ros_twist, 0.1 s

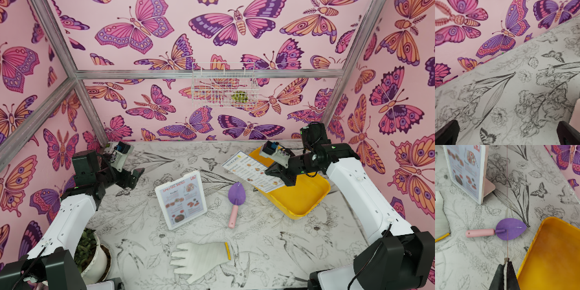R 320 -173 266, 34 62 -70, 92 -38 11, 0. L 390 299 234, 82 -35 -46, -47 -87 -18, 91. Camera -130 25 852, 70 -4 -71, -4 -100 2

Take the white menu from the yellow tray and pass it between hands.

right_twist: {linear: {x: -0.111, y: 0.071, z: -0.047}, angular: {x: 0.25, y: -0.23, z: 0.50}}
right_gripper: {position: 0.000}
left_twist: {linear: {x: -0.028, y: -0.084, z: 0.083}, angular: {x: 0.13, y: 0.06, z: -0.69}}
left_gripper: {position: 0.091}
